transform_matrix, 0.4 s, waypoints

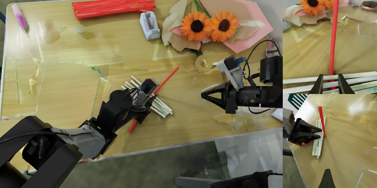R 286 -240 78, 35 76 -55, 55 -64 -54, 0. L 332 -87 21, 49 -78 -39, -85 -53 1, 27. Camera 119 36 621, 34 -14 -93, -18 -98 9
right matrix: 0.760 0.547 0.351 0.286 0.109 -0.639 0.761 -0.240 0.641 -0.540 -0.545 0.078; gripper: 0.000
left matrix: 0.218 -0.846 0.487 0.332 -0.321 -0.533 -0.783 -0.087 0.921 0.014 -0.388 0.021; gripper: 0.027

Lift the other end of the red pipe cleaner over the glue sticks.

right matrix: 0.758 0.549 0.351 0.286 0.110 -0.639 0.761 -0.240 0.643 -0.538 -0.545 0.078
left matrix: 0.317 -0.736 0.598 0.257 -0.329 -0.677 -0.658 -0.018 0.889 0.012 -0.457 0.056
